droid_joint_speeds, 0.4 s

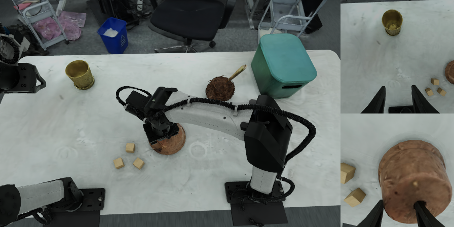R joints 60 110 87 -64 2 38, 193 8 78, 6 2 -100, 37 -93 0, 49. L joints 11 77 97 -84 7 12, 274 344 297, 46 -3 -89, -4 -100 1, 40. Camera -59 -8 728, 46 -3 -89, -4 -100 1

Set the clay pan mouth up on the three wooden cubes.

[0.01, 0.01, -0.01, 0.00, 0.00, 0.01, 0.93, 0.00, 0.00, 0.00, 0.00, 0.00, 0.00, 0.57]
